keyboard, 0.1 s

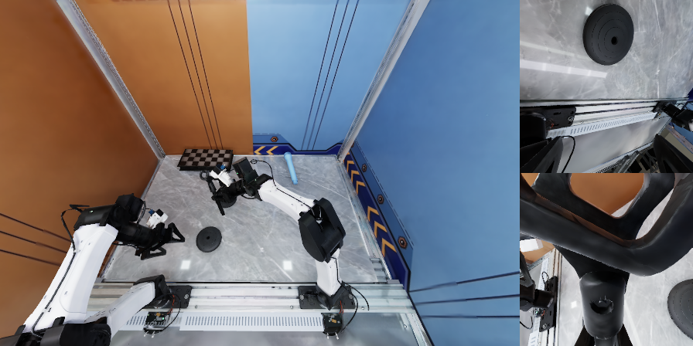R -184 604 382, -87 49 -2, 25 48 84, 16. L -308 617 190, 49 87 2, 82 -47 33, 85. Camera 796, 0 77 64, 100 0 0

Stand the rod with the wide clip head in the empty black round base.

R> a6 f7 s10 i2 q3 j2 x16
